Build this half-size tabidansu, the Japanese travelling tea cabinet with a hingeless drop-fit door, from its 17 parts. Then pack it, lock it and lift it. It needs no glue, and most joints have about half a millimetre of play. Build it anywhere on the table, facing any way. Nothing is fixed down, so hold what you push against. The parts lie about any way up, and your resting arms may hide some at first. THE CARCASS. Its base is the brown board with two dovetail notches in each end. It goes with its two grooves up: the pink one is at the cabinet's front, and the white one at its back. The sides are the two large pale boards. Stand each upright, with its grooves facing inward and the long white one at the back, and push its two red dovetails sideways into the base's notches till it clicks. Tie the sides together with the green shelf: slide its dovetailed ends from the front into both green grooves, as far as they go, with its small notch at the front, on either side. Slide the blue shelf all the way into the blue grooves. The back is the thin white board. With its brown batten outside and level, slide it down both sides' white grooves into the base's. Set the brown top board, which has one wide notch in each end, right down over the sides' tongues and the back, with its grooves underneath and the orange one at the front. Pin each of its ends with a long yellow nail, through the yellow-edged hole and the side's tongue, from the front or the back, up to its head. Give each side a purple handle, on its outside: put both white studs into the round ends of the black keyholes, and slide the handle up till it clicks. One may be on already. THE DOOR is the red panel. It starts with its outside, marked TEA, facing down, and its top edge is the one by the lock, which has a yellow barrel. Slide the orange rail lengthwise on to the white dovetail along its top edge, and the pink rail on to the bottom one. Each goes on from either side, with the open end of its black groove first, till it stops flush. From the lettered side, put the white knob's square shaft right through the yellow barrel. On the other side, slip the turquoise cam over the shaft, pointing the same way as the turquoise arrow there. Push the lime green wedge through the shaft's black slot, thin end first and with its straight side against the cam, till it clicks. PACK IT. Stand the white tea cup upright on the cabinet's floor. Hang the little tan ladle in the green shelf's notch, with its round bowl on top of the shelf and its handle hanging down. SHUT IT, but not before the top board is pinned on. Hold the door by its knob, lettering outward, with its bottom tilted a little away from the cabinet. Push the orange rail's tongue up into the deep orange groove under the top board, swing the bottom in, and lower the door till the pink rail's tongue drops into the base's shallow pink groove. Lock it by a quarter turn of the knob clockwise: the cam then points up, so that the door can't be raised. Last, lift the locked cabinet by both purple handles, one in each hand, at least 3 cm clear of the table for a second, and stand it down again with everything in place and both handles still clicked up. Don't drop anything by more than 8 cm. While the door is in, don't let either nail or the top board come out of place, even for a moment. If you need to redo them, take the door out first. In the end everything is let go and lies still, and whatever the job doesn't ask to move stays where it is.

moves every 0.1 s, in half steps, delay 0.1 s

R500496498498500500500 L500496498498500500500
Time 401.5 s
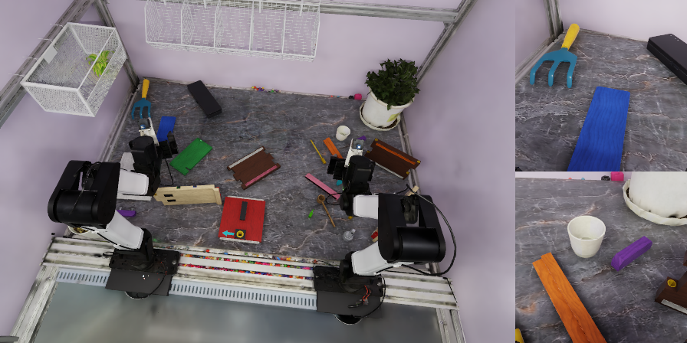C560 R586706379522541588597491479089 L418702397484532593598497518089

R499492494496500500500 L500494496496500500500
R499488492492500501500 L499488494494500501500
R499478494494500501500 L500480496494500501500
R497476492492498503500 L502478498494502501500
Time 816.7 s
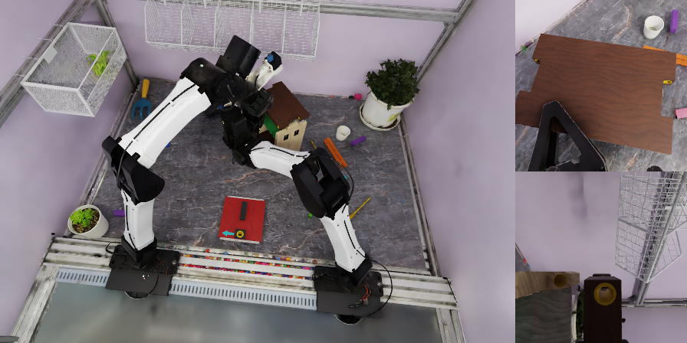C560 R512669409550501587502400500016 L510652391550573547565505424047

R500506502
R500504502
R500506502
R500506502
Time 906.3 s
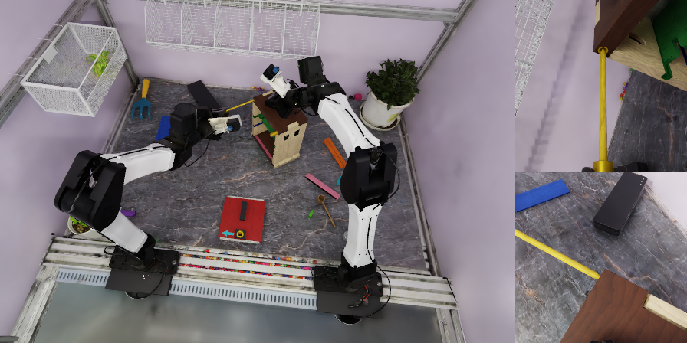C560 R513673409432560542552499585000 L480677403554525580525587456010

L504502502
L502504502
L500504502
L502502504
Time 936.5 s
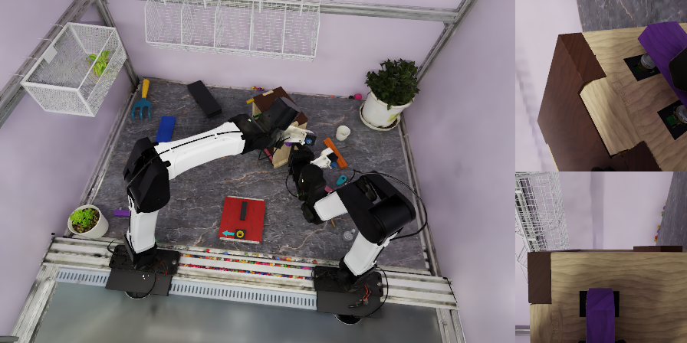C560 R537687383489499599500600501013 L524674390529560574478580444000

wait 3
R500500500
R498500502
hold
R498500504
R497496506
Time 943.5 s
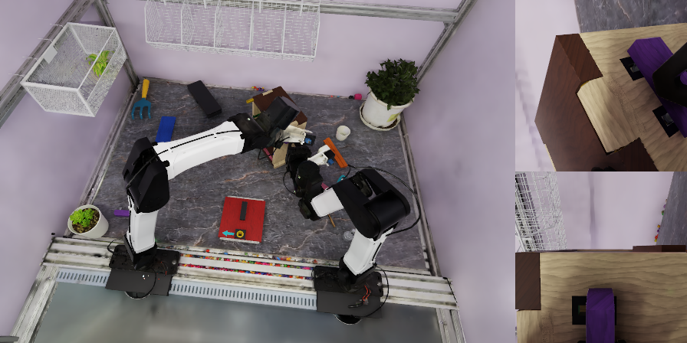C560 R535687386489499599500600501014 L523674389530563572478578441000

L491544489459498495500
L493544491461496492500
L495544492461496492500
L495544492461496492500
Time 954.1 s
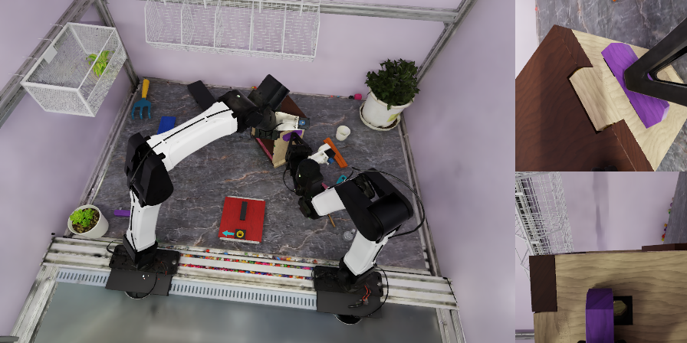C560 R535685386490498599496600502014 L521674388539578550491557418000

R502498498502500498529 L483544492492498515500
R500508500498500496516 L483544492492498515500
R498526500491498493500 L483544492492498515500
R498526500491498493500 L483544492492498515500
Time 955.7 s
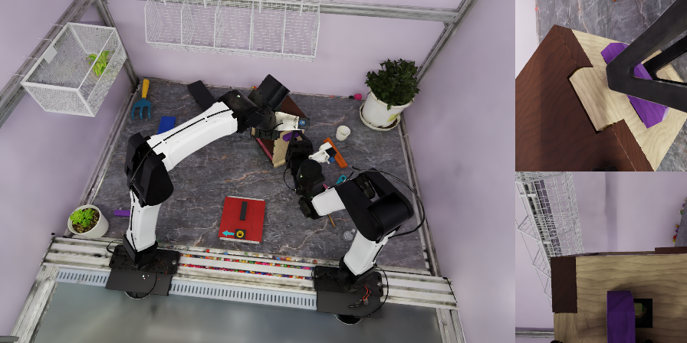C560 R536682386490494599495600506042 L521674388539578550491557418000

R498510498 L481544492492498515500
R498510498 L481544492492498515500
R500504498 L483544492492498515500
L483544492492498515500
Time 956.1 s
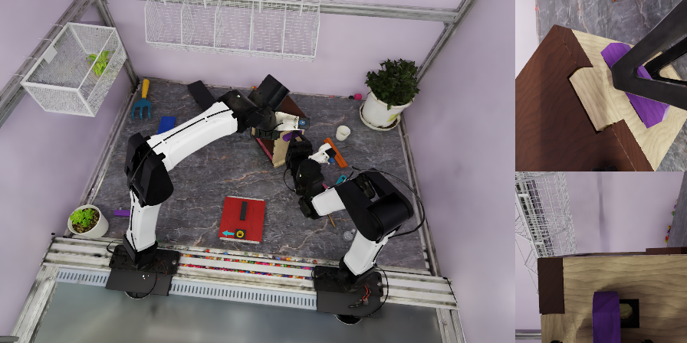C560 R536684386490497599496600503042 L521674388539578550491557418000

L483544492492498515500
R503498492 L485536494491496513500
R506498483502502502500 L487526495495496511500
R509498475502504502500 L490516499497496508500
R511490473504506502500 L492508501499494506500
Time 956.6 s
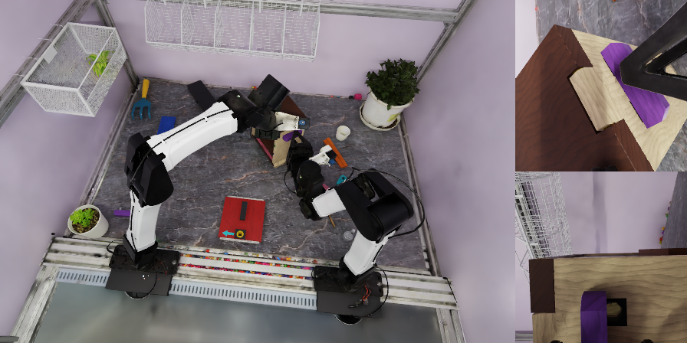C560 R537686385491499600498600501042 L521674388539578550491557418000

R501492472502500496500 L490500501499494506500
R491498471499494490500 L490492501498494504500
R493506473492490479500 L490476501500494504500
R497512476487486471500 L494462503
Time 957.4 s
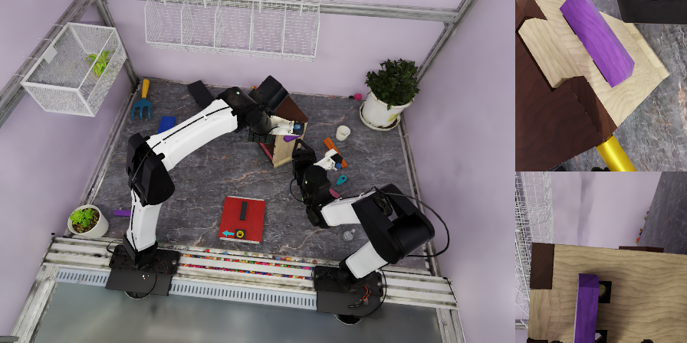C560 R539687378488508599515599494042 L513677382528586542486547413000

R508516495483488470500 L444442482511498491529
R510508499485488472500 L448446488515498486516
R512502501487488471500 L447448496517498486500
R508500503489488471500 L448448502517498486500
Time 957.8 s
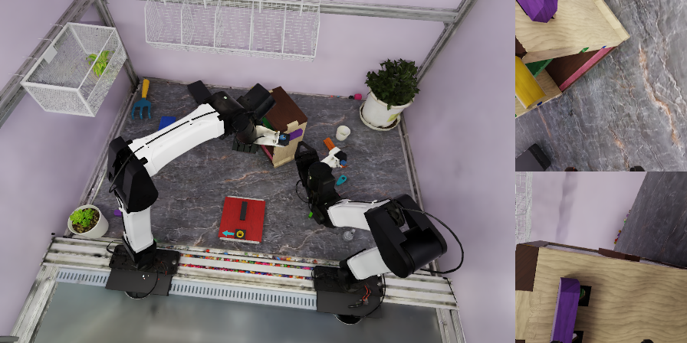C560 R542690377487518598529595486042 L501680374520591535483539409028

R508494503489488471500 L450452502517498488500
R502490504494488479500 L469450510519498486500
R506486503492488479500 L469454508519500488500
R510486503491488477500 L462458506517500488500
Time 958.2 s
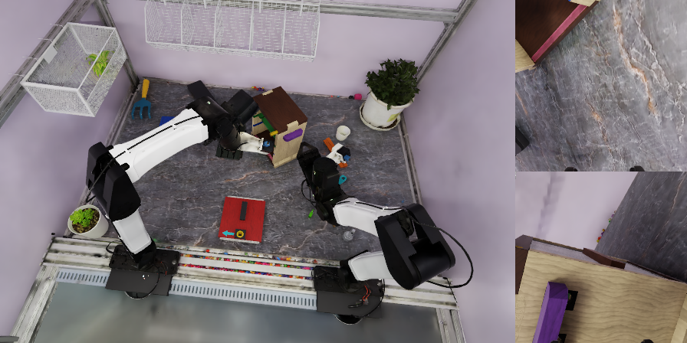C560 R545691377487526596542589482042 L490683369515594532484534407028

R514482502491488473500 L448464500515498492500
R506482503494490479500 L467456510519498488500
R506484503494488479500 L469460510519500488500
R510486503491488477500 L465466508517500490500
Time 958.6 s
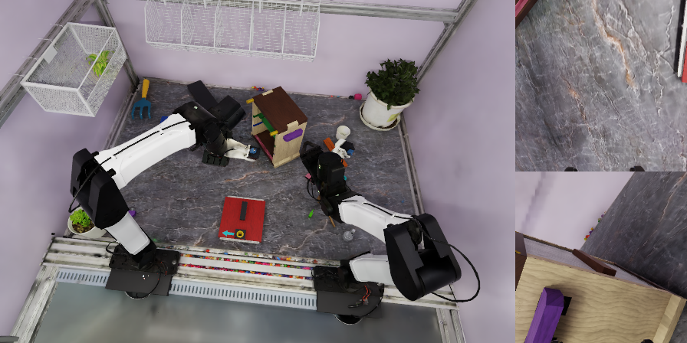C560 R548690377487532594553582479042 L479685364510596528483529406028

R517480504491488473500 L448474504515498494500
R508476503496490480500 L469466512519500490500
R508478503496490478500 L467468512519500490500
R512482501493488477500 L463472510519500492500
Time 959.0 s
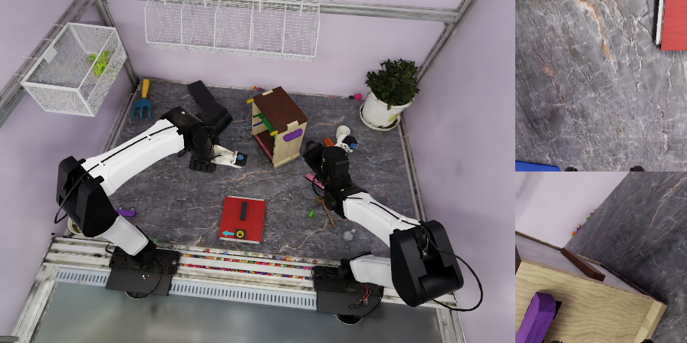C560 R551689377488538591563574477042 L469688359504597523484524404028

R521476504491490473500 L448480506516500496500
R513472505496490480500 L467472514519502492500
R512472503496490480500 L467476514519502494500
R514478500493490477500 L461480512518502496500
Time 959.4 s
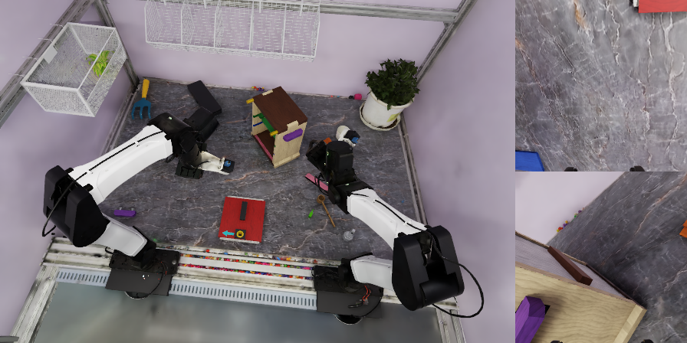C560 R554688377490544589572565476042 L459691355500598519485519403028

R522474502493490473500 L445488508516500498500
R515472504498492480500 L464480518520502496500
R517472504496492478500 L464482516520502496500
R519474504495494476500 L458486517520504498500
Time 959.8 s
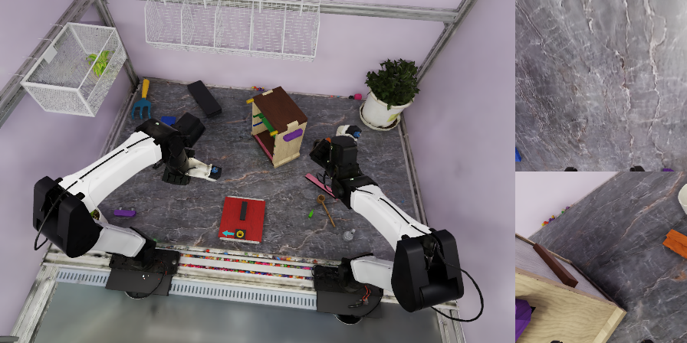C560 R557687377493550586581554476042 L450694350495599515485514402028

R527468507495494472500 L441492511518502502500
R521474506498496480500 L462484520520502500500
R521474508498498480500 L460486523522504502500
R519474508498498480500 L450492524521504504500
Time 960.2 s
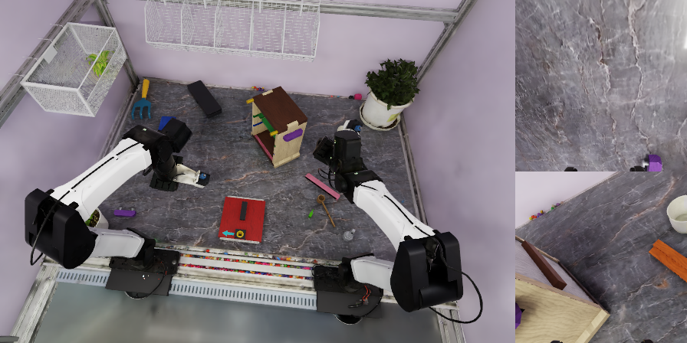C560 R560685377496554584587543476042 L441697346492599511486509401028

R522464514498498480500 L434498520521502506500
R520462518500498484500 L430498524523504507500
R516468518500500486500 L428500526525506509500
R512476517501500490500 L429500532527508511500
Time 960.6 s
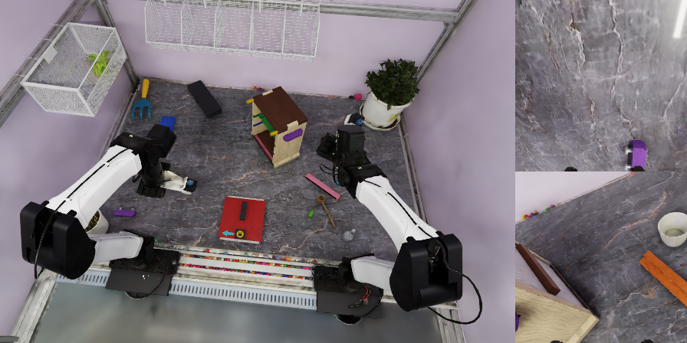C560 R563681379499555584591535478042 L429701341487599506489504401028

R508484513501500494500 L427500532526508513500
R505486509 L425500535526508513500
R505486509 L419502531524506515500
R503486510 L440492539526508513500
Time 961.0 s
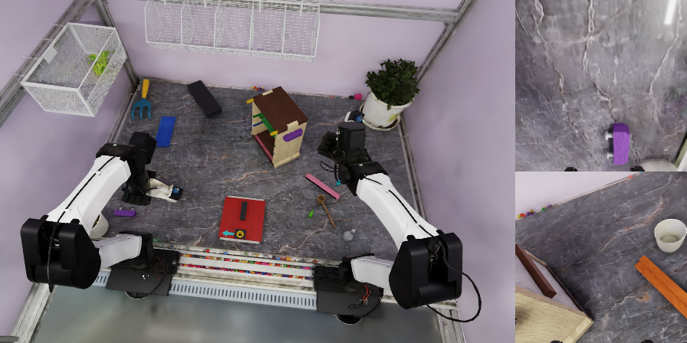C560 R563680379500555583592532478042 L418705337483599502491501400028

R503486510 L446492536524508513500
R503486510 L447492534524506513500
R503486510 L443494529522500514500
R503490508 L447492530522500514500
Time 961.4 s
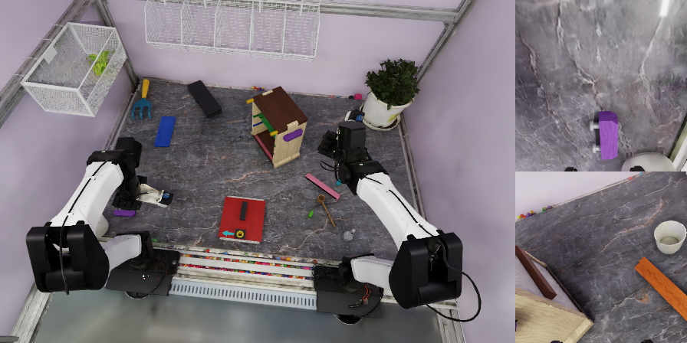C560 R564679380501555584592532478042 L411708333481598499492498400028

R502494504 L456488537524502513500
L460486539524502513500
L464486538524502513500
L466484538524500513500
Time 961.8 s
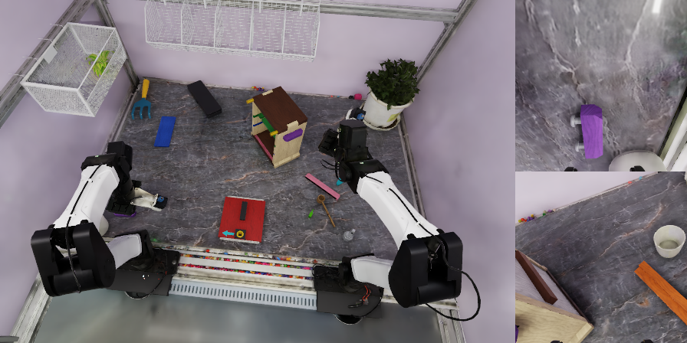C560 R564679380501554584592532478042 L407710331480598497494495400028

L466486538524500513500
L466484536523498511500
L466486536523498511500
L466484538524498513500
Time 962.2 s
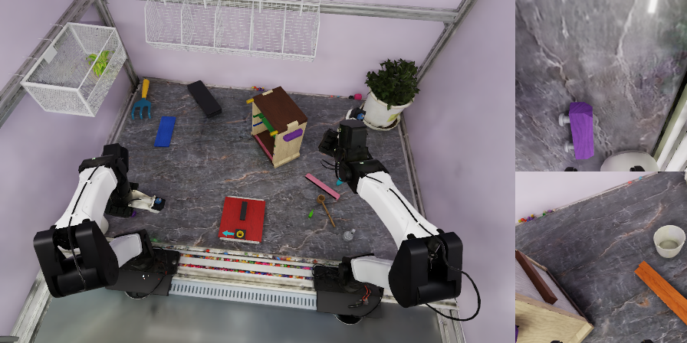C560 R564679380501554584592532478042 L405711329480598495497494400028

L470482542524502513500
L473480545524502513500
L475480547526502513500
L475480547526502513500
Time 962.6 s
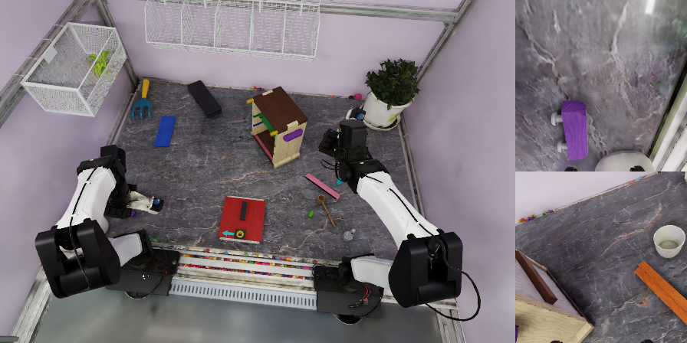C560 R564679380501554584592532478042 L404712328481598494498493400028

L475480547526502513500
L475480547526502513500
L479480543521502512500
L484484534517502510500
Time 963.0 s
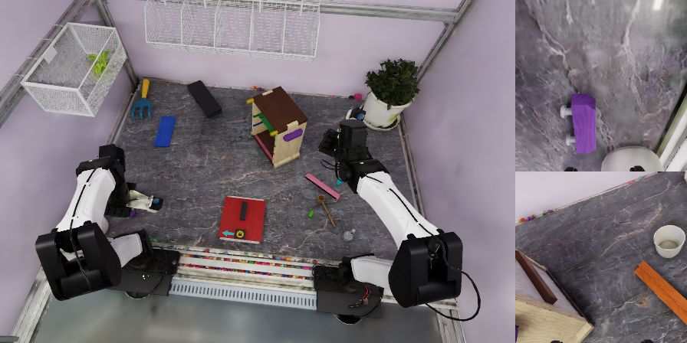C560 R564679380501554584592532478042 L403711330478598498497498400028

L487488528513502507500
L492490519509500505500
L495492513506500501500
L499494506
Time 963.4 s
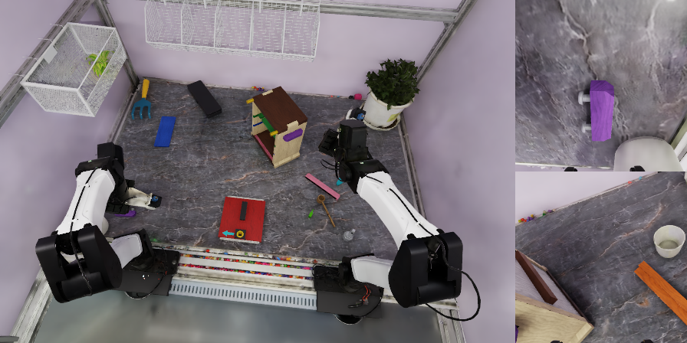C560 R564679380501554584592532478042 L401710333475597503497502400028

hold
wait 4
L498514498
L494528499498500500500
L492542497496500500500
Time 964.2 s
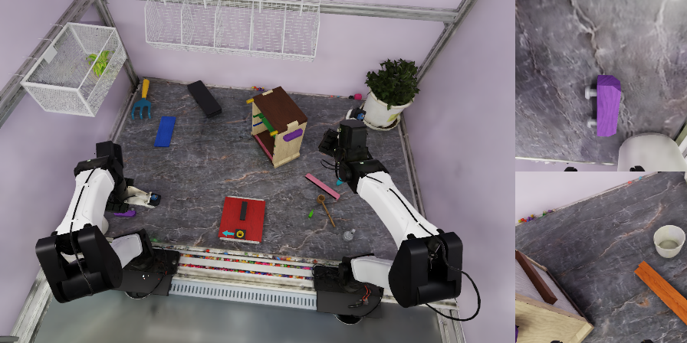C560 R564679380501554584592532478042 L400709334475597505497504400028

L493554495492502501500
L491556495492502501500
L490554497494502501500
L492540497
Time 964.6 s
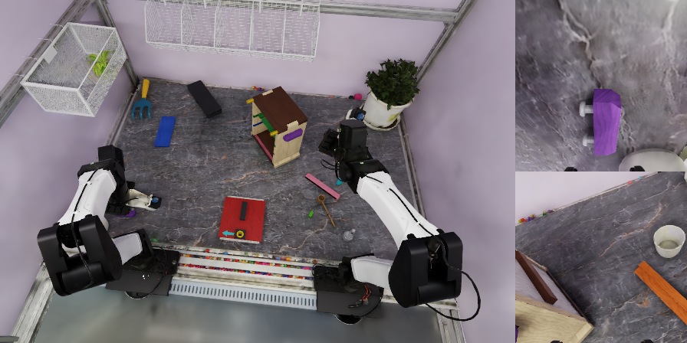C560 R564679380501554584592532478042 L399716334475597502497501400028

L494536497
L494534499
L493538495
L497532492
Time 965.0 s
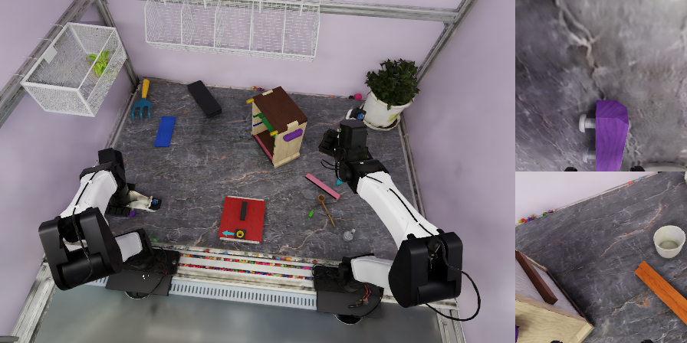C560 R564678380501554584592532478042 L398720334475597502497502400028

L497528492
L497528492
L497532490
L499534490
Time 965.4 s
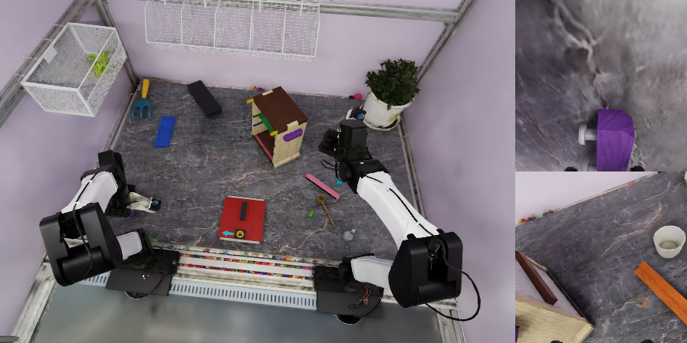C560 R564678380501554584592532478042 L397722335474597503497502400028

L499530490
L501524492
L503520492
L505516489
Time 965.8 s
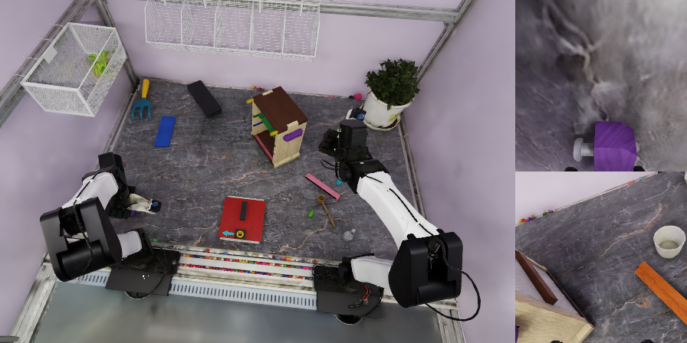C560 R564678380501554584592532478042 L396724335474597503497502400028

L505516487
L504516485494500499500
L506516485494500499500
L505514487
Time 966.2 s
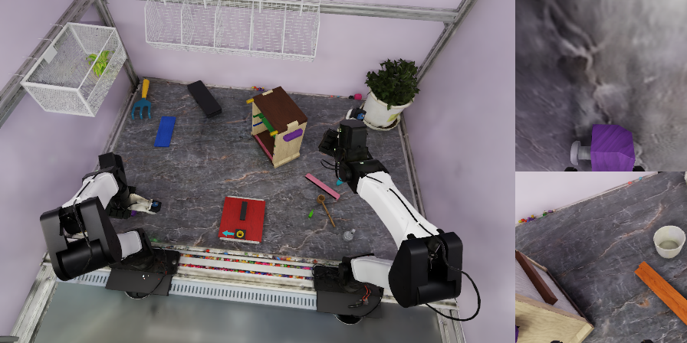C560 R564678380501554584592532478042 L396725335474597503497502400028

L503506494
hold
hold
hold
L500500500500500500472
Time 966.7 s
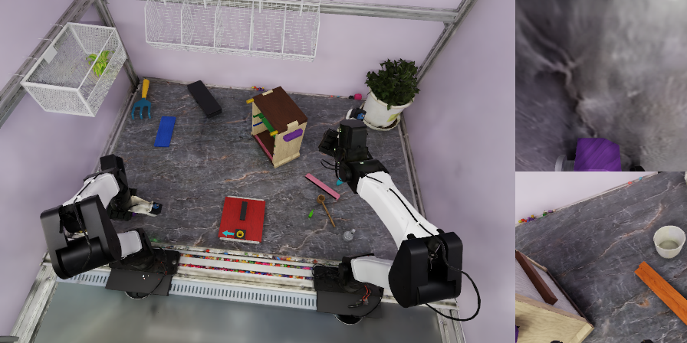C560 R564678380501554584592532478042 L396726333475597501497500400028

L500500500500500500472
L500500500500500500483
L500502500500500500483
L500502500500500500483
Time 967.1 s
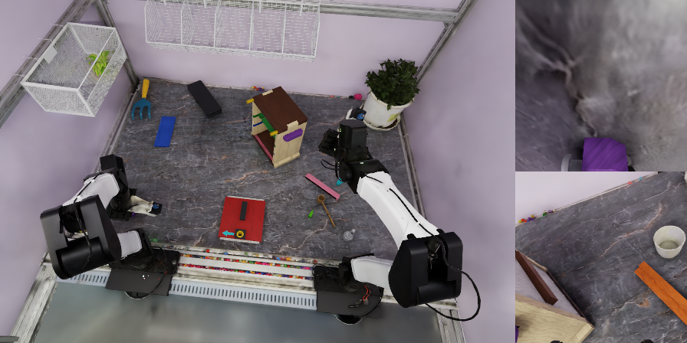C560 R564678380501554584592532478042 L396726333474597501497500400018

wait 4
R484508486489498507540 L509482495
R471516473477498513540 L519462490500498498490
R455522455466496522523 L537450488506498501490
R441528438457494525500 L549444490513498505490
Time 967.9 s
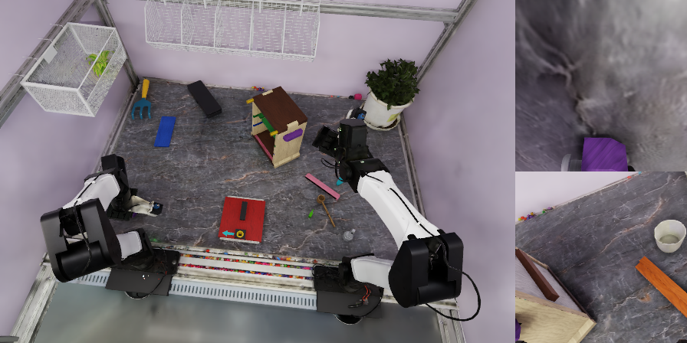C560 R563678379500557582591535476082 L398725333474597502496501400018

R429530427449492530500 L564446495521502508490
R427524422447494530500 L570448496525502507490
R447522438456496523500 L549462492519498506490
R451524439456498521500 L547466493519498504490
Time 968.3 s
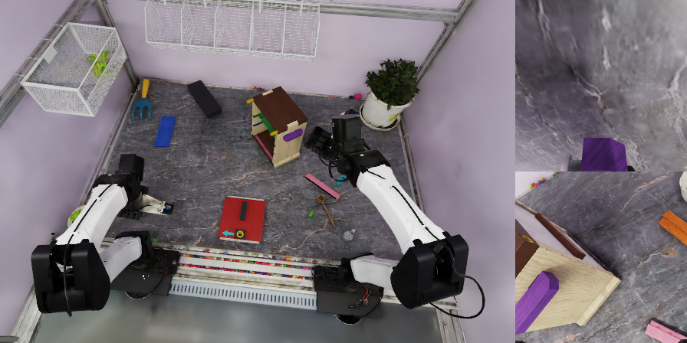C560 R553677373488568572586543473083 L409717335472595517486514402018

R453528437454498521500 L550462498523500505490
R451522441456496519500 L557460506525506505490
R447516440456496521500 L557454510530506503490
R447514438456496523500 L560448515534504502490
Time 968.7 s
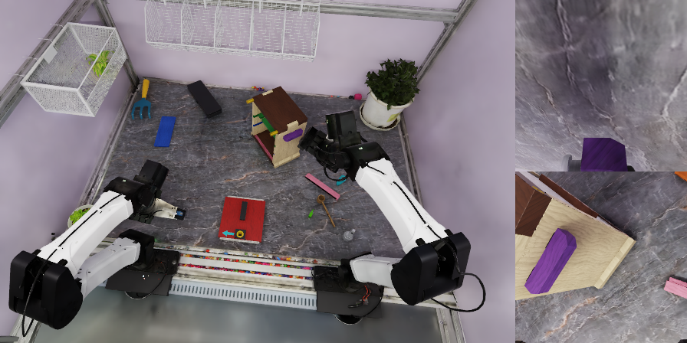C560 R546677367479577561581548467083 L419714334472592527477521405018

R447514440456496523500 L559446520534504500490
R447510438456496523500 L563444521534504498490
R447508440456496521500 L563444523536504498490
R447506442460496521500 L565444523536506498490
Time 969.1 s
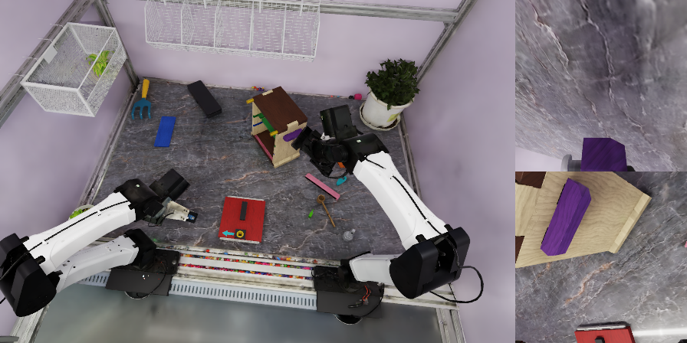C560 R539675362469582549575553460083 L430709336475587543466534412018

R447506442458496521500 L569444524536508496490
R449506441458496521500 L571442524536508496490
R449504443460496519500 L571442524536510494490
R449504441458494519500 L577440524538512494490
